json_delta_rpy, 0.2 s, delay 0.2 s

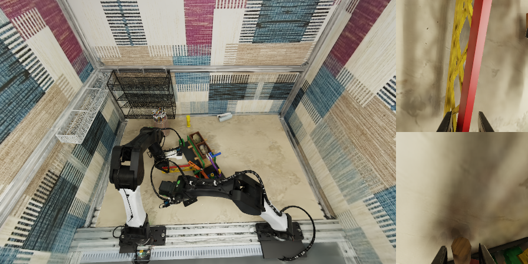R 180 99 30, 33 -11 -94, 88 40 27, 33. L 298 218 66, -31 -29 -91, -91 -18 37, 27. Camera -111 61 889, 62 -2 -78, -3 -100 0

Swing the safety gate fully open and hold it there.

{"right": {"position": {"x": 0.0, "y": -0.2, "z": -0.3}, "grip": 0.36}, "left": {"position": {"x": -4.2, "y": -0.5, "z": -0.7}, "rotation": {"roll": -0.1, "pitch": 0.0, "yaw": 1.6}}}
